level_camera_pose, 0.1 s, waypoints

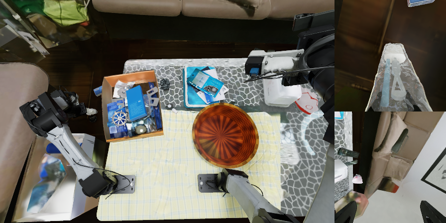R 281 270 264, 14 41 90, -30 -85 44, 92. L -525 943 340, -7 97 23, 94 -1 34, 30. Camera 736, 1 94 34, 100 -1 0
R570568316514541590470415544092 L369736335493597523594499534030

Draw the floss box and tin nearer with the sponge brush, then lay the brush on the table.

R570568316514541590470415543092 L374722344492596525595500533000
